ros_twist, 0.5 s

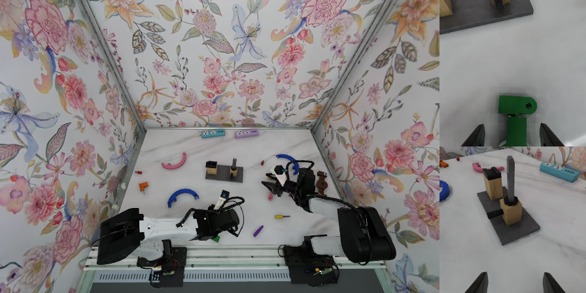R 306 -161 110, 54 77 -34, 82 -57 0, 47. L 172 50 73, 65 -25 -72, -36 -93 0, 47. Camera -128 70 892, 63 -1 -77, -1 -100 0

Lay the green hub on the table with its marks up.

right_twist: {linear: {x: 0.000, y: 0.000, z: 0.000}, angular: {x: 0.00, y: 0.00, z: 0.00}}
right_gripper: {position: 0.048}
left_twist: {linear: {x: -0.053, y: 0.017, z: -0.015}, angular: {x: 0.02, y: 0.05, z: -0.08}}
left_gripper: {position: 0.076}
